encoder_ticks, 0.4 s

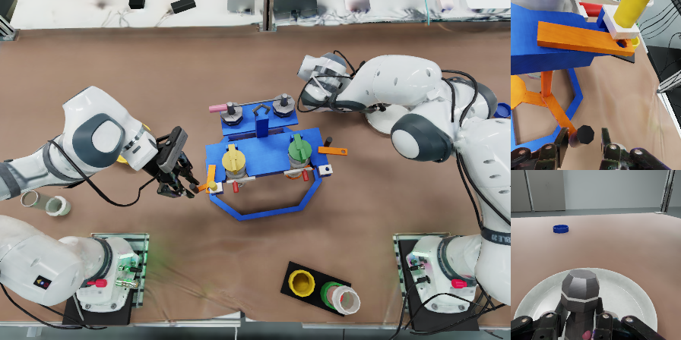R joints 32 64 -3 -68 -42 75 148, 546 -427 50, -26 -91 -33, -96 28 0, 30. L joints -26 -28 -9 -163 -53 122 95, 186 227 204, -35 -52 -78, -94 18 30, 36. Camera -14 30 934, 33 2 -94, 0 -100 -2
2414,2771,2019,1272,1574,2896,3731,30,1748,1729,1945,190,1441,3440,3124,36

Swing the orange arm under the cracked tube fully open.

2400,2709,2006,1150,1578,2984,3754,31,1739,1726,1939,190,1439,3427,3113,36
